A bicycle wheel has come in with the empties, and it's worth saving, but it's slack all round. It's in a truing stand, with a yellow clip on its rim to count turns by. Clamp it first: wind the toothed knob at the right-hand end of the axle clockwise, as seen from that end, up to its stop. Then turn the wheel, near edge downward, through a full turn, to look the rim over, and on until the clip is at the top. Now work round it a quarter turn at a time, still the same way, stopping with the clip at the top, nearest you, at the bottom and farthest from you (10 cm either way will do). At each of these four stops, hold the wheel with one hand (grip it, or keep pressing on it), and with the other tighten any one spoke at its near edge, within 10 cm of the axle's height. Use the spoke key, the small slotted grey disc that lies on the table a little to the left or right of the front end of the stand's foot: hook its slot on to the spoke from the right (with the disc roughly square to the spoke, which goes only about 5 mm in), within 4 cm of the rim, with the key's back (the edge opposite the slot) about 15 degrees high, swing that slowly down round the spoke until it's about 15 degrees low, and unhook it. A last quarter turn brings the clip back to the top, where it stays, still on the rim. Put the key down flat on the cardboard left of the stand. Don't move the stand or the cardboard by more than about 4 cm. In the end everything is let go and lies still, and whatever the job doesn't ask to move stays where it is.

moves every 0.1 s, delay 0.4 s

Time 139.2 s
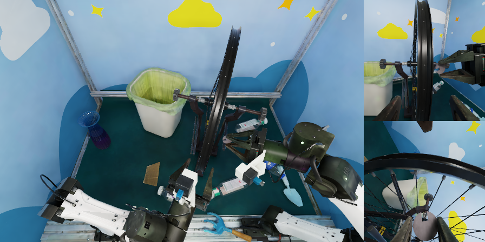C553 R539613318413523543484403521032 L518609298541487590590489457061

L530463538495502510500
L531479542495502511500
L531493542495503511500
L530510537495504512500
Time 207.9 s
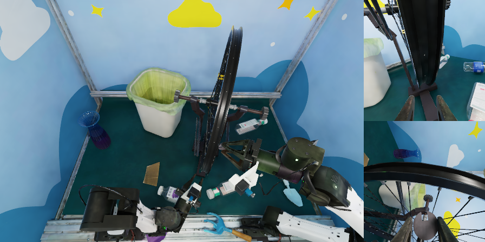C553 R537619315414520547483402511032 L524673312551490586586517451027

L500488490499496497521
L500482487499495495532
L499477488498493493521
L497480494498493494511
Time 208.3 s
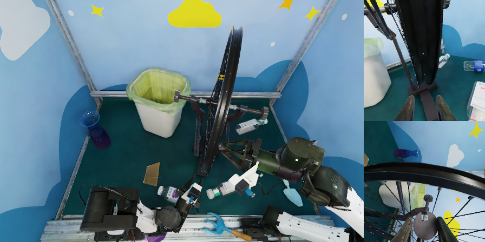C553 R537619315414520547483402511032 L524673312551491586586518451032

L496484499498495494500
L495488503499496495500
L496489502499498496500
L498490501500499496500
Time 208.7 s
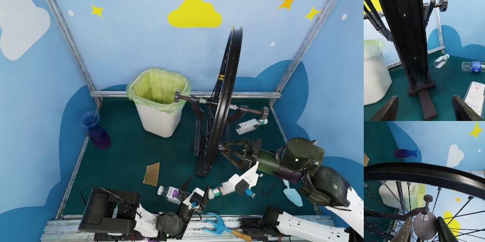C553 R537619315414520547483402511032 L526671307548491587587517453068

L499490501500499495500
L500491501500500496500
L500493501500500497500
L500496500
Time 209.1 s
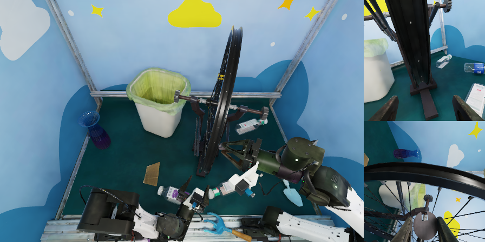C553 R537619315414520547483402511032 L525670307545491589589516456068

L500498500
hold
hold
hold
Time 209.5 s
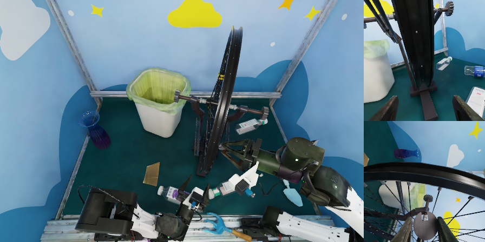C553 R537619315414520547483402511032 L524668307545490589589513457068

L500501497
L499503494499501500500
L497506491498501501500
L496511487497500502500
L494512488497500503500
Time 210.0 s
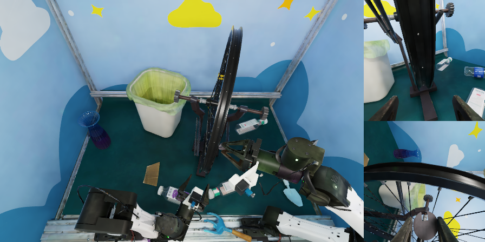C553 R537619315414520547483402511032 L524667307545490589589512457068

L493513491498499503500
L493512496498499503500
L494510499499498503500
L495509500499499503500
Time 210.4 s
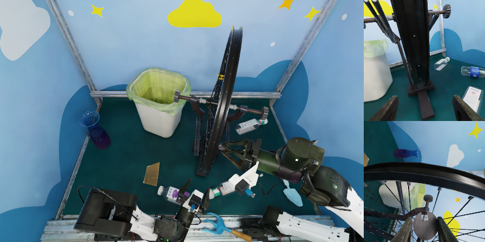C553 R537619315414520547483402511032 L525667304546490588588511455068

L496509500499499503500
L497509500500499503500
L497509500500500503500
L498508500
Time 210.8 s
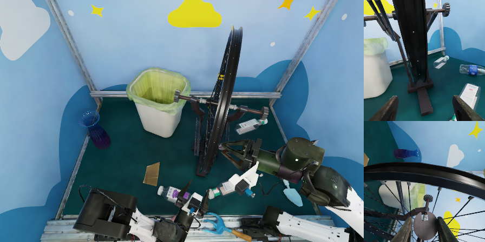C553 R537619315414520547483402511032 L524668302546492588589511455068

L499506500
L500504500
L501503500
L501503500
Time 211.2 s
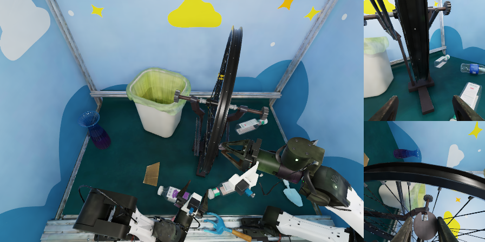C553 R537619315414520547483402511032 L523669302546492589589512455068

L501502500
hold
hold
L500492499500499499500
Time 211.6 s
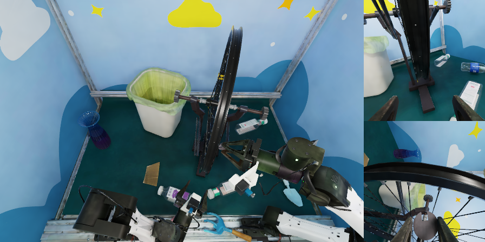C553 R537619315414520547483402511032 L523670302546493589589512455068

L500482497501499498500
L500464495502499495500
L500446495502498492500
L499444496502498491500
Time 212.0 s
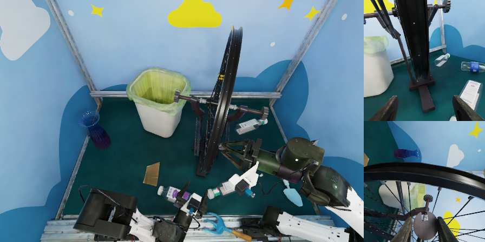C553 R537619315414520547483402511032 L523670302546493589589513455068

L497452497502498493500
L497472499502498498500
L498483500
L498486501
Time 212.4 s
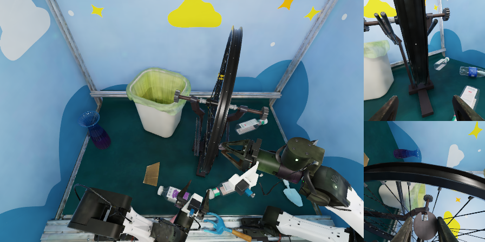C553 R537619315414520547483402511032 L524662301545490589589509456068

L498487500
L498487500500500497500
L498487500500500496500
L498488500499500496500
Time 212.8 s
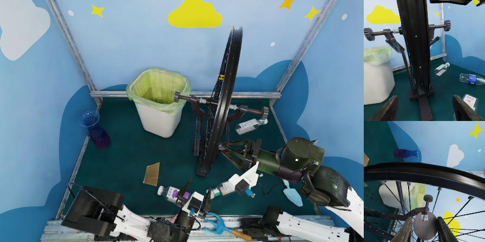C553 R537619315414520547483402511032 L524656300544488589590509457068

L499492500
L500497500
hold
L501502500
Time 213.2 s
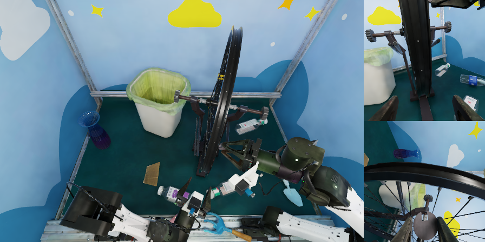C553 R537619315414520547483402511032 L523654300544487589590508457068

L501502500
L501502500
hold
hold
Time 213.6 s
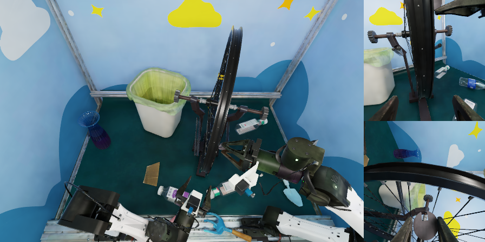C553 R537619315414520547483402511032 L523652300543487589590506457068

hold
hold
L502498504
L504497509
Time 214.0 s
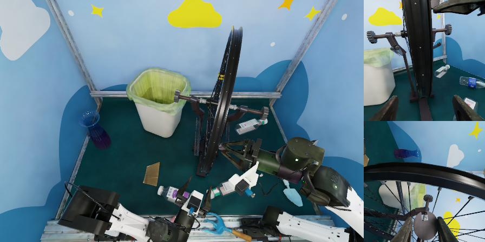C553 R537619315414520547483402511032 L523652300543487589590507457068

L508493516501500499495
L511489522501500498495
L513490519502501499495
L513492515502503500500
L511495507502504500477
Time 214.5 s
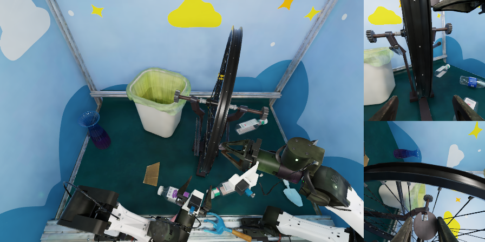C553 R537619315414520547483402511032 L523652301543488590590507458067

L507496503501503500478
L505496500501503499488
L503495500
L502495500
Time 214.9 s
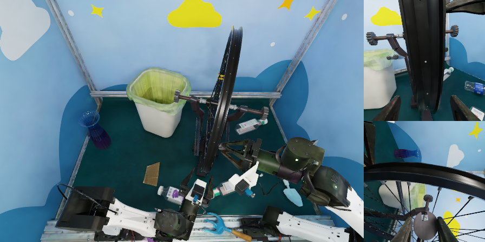C553 R537619315414520547483402511032 L525650308540487591592506460057

L502495500
L501495501501501498487
L500496501500501498487
L501497500500501499493
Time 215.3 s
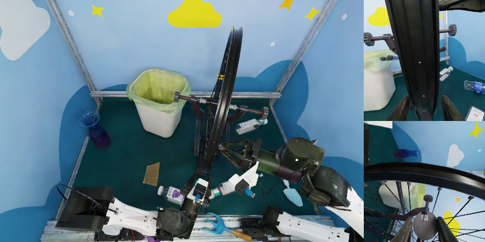C553 R537619315414520547483402511032 L527650308542487590591508459040

L503498499
L503498499
L503498499
L503502500
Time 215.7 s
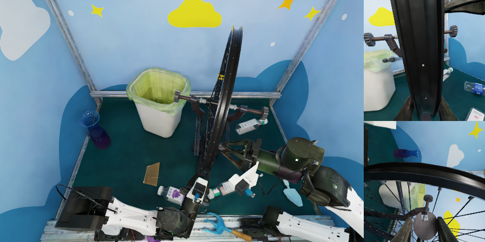C553 R537619315414520547483402511032 L526650309541487590591506459029

L504505501501502499500
L505517506502502500500
L507529510502502502500
L508540516503502504500
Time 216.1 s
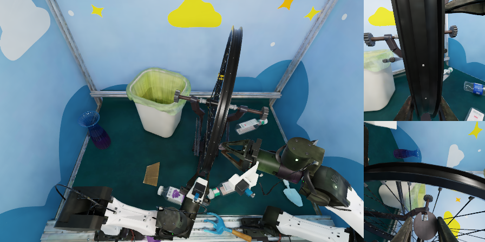C553 R537619315414520547483402511032 L526650309541487590591506459029

L508544519502502506500
L507534515502502504500
L505523510502503502500
L503512504502503501500
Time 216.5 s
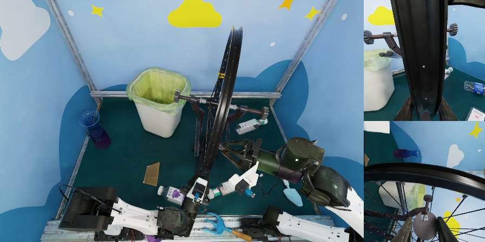C553 R537619315414520547483402511032 L527654310541487590591507459030

L503507501502503501500
L502505499502503501500
L502505499501503501500
L502505499501503501500
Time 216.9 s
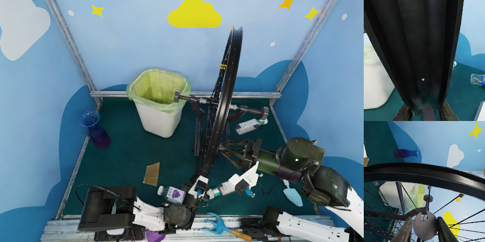C553 R537619315414520547483402511032 L528663315541488591591511461030

L502505499501503501500
L502505499501503501500
L502505499501503501500
R504498500499499500500 L502505499501503501500
R509497501 L502505499501503501500
R508488503492495499500 L502505499501503501500
R505479503486489498500 L502505499501503501500
R501469500482484499500 L502505499501503501500
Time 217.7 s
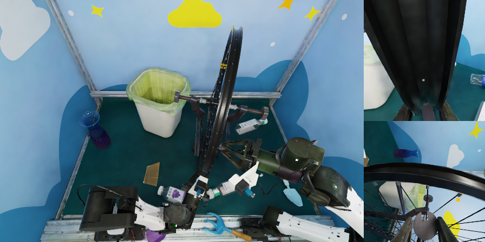C553 R537619315414520547483402511032 L528664316541488590591511460030

R496476497478480498500 L502505499501503501500
R492489488477479497500 L502505499501503501500
R491494483479480497500 L502505499501503501500
R488502478484484498500 L502505499501503501500
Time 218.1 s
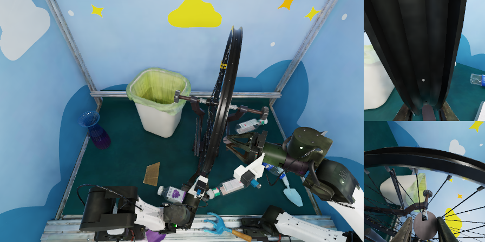C553 R541614320414522546483403516032 L528664316541488590591511460030

R488504476490489499500 L502505499501503501500
R490506480494493499500 L502505499501503501500
R490506484495496500500 L502505499501503501500
R495506492496499499500 L502505499501503501500
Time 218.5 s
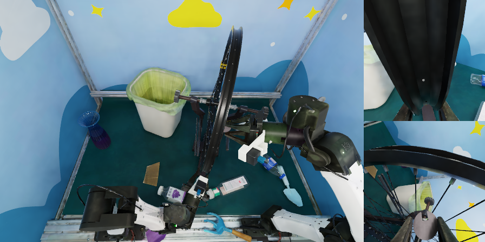C553 R537608324410532530478408531032 L528664316541488590591511460030

R498504496497500499500 L502505499501503501500
R501500498 L502505499501503501500
R501500498 L502505499501503501500
R501500497 L502505499501503501500
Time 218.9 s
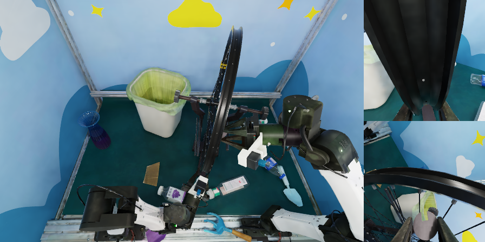C553 R534609319408533521475409534032 L528664316541488590591511460030

R501500497 L502505499501503501500
R501500498 L502505499501503501500
R501500498 L502505499501503501500
R501500497 L502505499501503501500
R500500498 L502505499501503501500
R500499498 L502505499501503501500
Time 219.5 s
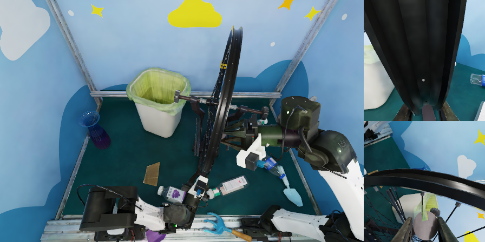C553 R533610319408534521475410535032 L528664316541488590591511460030

R500498498 L502505499501503501500
L502505499501503501500
L502505499501503501500
L502505499501503501500
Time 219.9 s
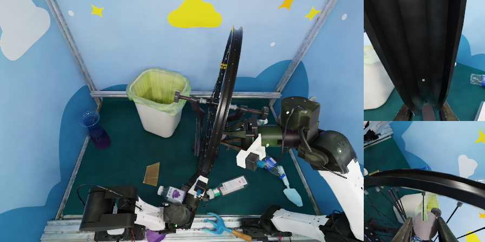C553 R534610319408534521474410536032 L528664316541488590591511460030

L502505499501503501500
R499501500 L502505499501503501500
R497502499 L502505499501503501500
R495503499 L502505499501503501500
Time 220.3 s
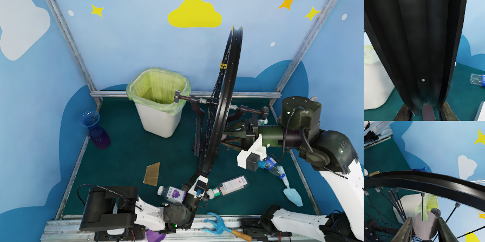C553 R534609318408534521474410536032 L528664316541488590591511460030

R494504499 L502505499501503501500
R493504501 L502505499501503501500
R493503502 L502505499501503501500
R493502503 L502505499501503501500
R492503504 L502505499501503501500
R493503504 L502505499501503501500
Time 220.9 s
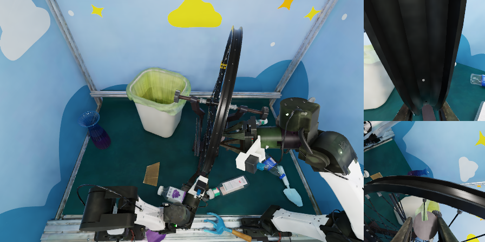C553 R532610317408535519474411536032 L528664316541488590591511460030

R494503504 L502505499501503501500
R496503504 L502505499501503501500
R497504505 L502505499501503501500
R498504504 L502505499501503501500
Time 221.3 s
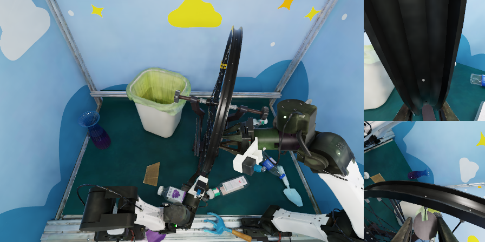C553 R530610316408535519474410536032 L528664316541488590591511460030

R498504504 L502505499501503501500
R497504504 L502505499501503501500
R498504504 L502505499501503501500
R498504504 L502505499501503501500
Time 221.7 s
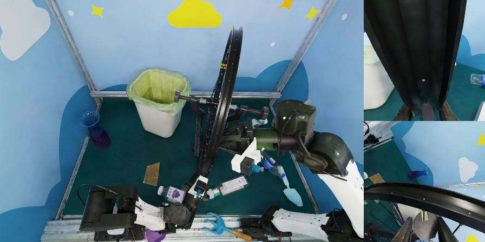C553 R530610316408535520474410536032 L528664316541488590591511460030

R498503504 L502505499501503501500
R498503504 L502505499501503501500
R498503504 L502505499501503501500
R498503504 L502505499501503501500
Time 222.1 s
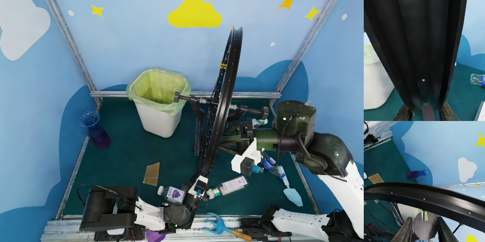C553 R530610316408534520475410535032 L528664316541488590591511460030

R498503503 L502505499501503501500
R499502502 L502505499501503501500
R499501502 L502505499501503501500
L502505499501503501500
L502505499502503501500
R499498501500501502500 L502505499502503501500
R499495502500502504500 L502504499502503501500
R499493504501504508500 L503504498501503501500
R499491505502505511500 L503504498501503501500
R501490504502506513500 L504503498502503502500
R501489503502506514500 L504503498502503502500
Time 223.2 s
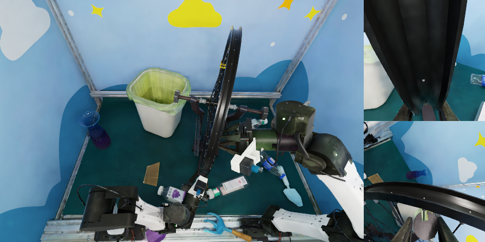C553 R529610316408533520475410535032 L528664316541488590591511460030

R502489502502506514500 L504503498502503502500
R502488501503506514500 L504503498502503502500
R502488501503506514500 L504502497501503501500
R502488501503507515500 L503502497501503501500
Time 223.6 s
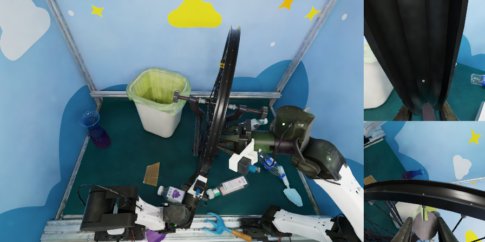C553 R529611317406526524484408537032 L528664316541488591591510460030

R502487500503506515500 L503502497501503502500
R503487500503506515500 L503502497501503502500
R504486500503506515500 L503502497501503502500
R504486499503506515500 L503501497
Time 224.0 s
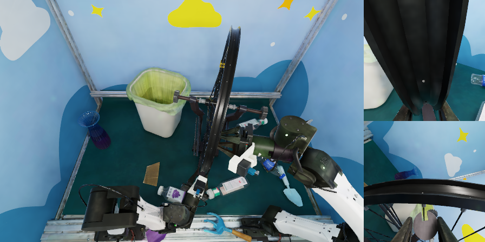C553 R529612318405515529496407537032 L528665316541487590591510460030

R504485499503506515500 L503501497
R505484498504506515500 L502501498
R505484498504505516500 L502501499
R506484498504505516500 L502501499
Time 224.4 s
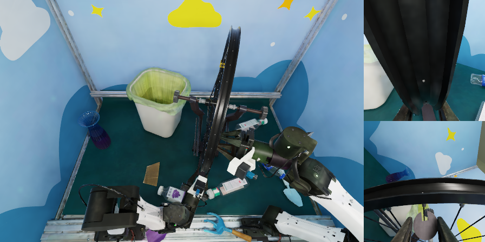C553 R529613318406504534509407536032 L528665316541487590591511460030

R506484498504505516500 L502501498
R506484497504505516500 L502500498
R506486497503504515500 L502501499
R505488497503504514500 L502501499
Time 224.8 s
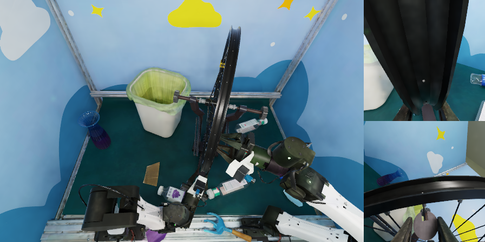C553 R529613317408493538521408533032 L528665316542487590591511459030

R503491496502502510500 L502501499
R502495495501501507500 L502500499
R502494495500500504500 L502500499
R502494496 L502500498
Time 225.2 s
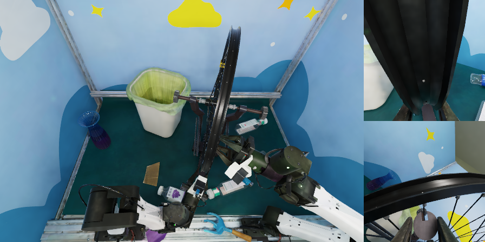C553 R529613317411481542533411531032 L528665316542487590591511459030

R502494496 L502501499
R502494495 L502500499
R502494495 L502500499
R502494495 L502501499
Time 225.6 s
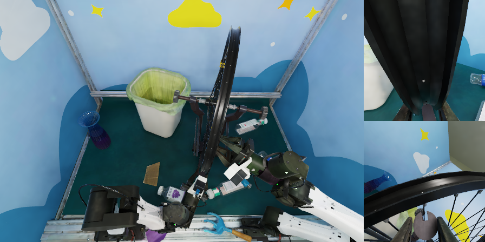C553 R529614317413476544539413530032 L528665316542487590591511459030

R502494496 L502500499
R502494495 L502500499
R506497495502498500500 L502500499
R509500495503498499500 L502500499
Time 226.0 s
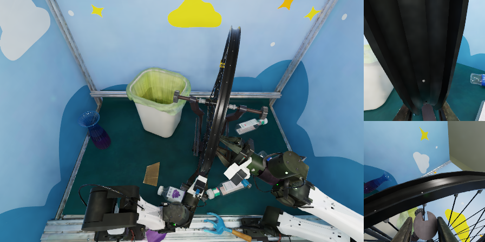C553 R529614317413476544539413530032 L528665316542487590591511459030

R518504498502496489500 L502500499
R526505499501493481500 L501501499
R525504497503493472500
R518501488505492468500
R507507481508491465500 L498501497500499499531
R503517484508494463500 L496502495500499499531
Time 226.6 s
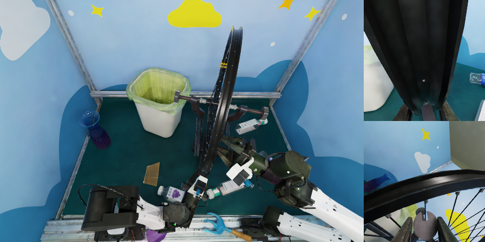C553 R532615319412480544535411530032 L528665316543487589590512458031

R502526490506497467500 L491504496499496498518
R505525493506499472500 L484507501497492497500
R508517494505500482500 L481510496496491499500
R508508496504500489500 L478513491495490500500
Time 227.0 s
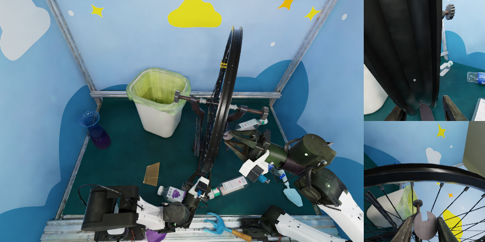C553 R539609318409499541511403523032 L531665315548486587588515454052

R507501495504500495500 L473494478494489499500
R506495495504500498500 L469473467494488498500
R505492496504500499500 L468446465494488496500
R505492496504499500500 L462431481492481494500
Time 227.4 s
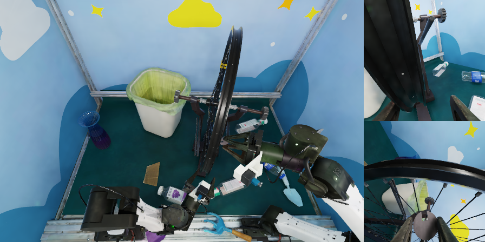C553 R538617318411522540486403521032 L531665312551486585586517451062

R504492496503499500500 L465424499489478493500
R503495497 L470427507487478494500
R501496497 L477432514485480496500
R501498498 L484436518484481499500
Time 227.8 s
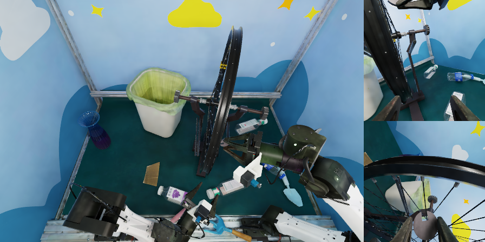C553 R538618318412525541483404520032 L531653294559483579581517444062

L488446525483484501500
L491456529483486504500
L493469534483487506500
L494475536483486506500
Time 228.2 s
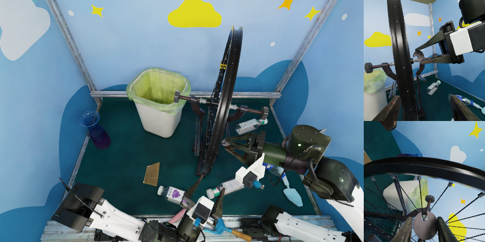C553 R539616317412524541482403518032 L528622291550476583586505450062

L495477538484486505506
L496476540485486503506
L498473547485486501505
L501472552486485501500
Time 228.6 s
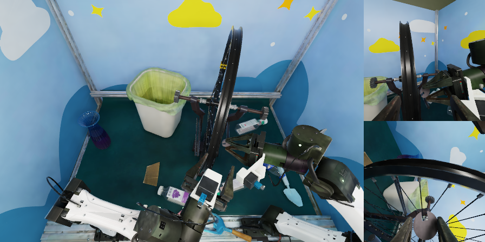C553 R539616316411524540482403518032 L528598296547480586587499452062

L501483557487485500500
L501494559489485500500
L501509555490486502500
L501512550491486501500
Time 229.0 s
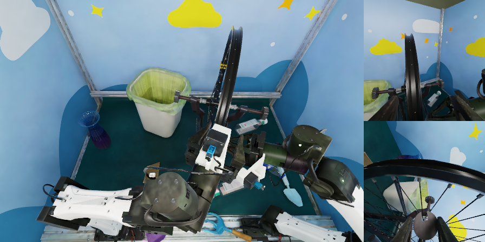C553 R539616316411524540482403518032 L529580307545487588589493454068

L497512538493487499500
L491508531495486497500
L484504522496485495500
L481498518497484493500
